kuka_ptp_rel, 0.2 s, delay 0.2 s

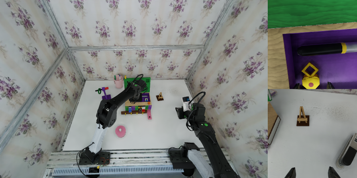R joints -5 46 34 -26 -10 -8, 277 -297 180, 80 11 -59, 13 -99 0, 49. L joints -38 130 118 -65 -11 -37, 407 22 104, 29 0 -96, 0 -100 0, 37. Camera -118 48 884, 64 -2 -77, -2 -100 0

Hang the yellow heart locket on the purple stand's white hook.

R: GRIP(50.1)
L: PTP_REL {A1 0.07, A2 0.66, A3 0.87, A4 -0.83, A5 0.13, A6 0.05}
L: GRIP(37.9)
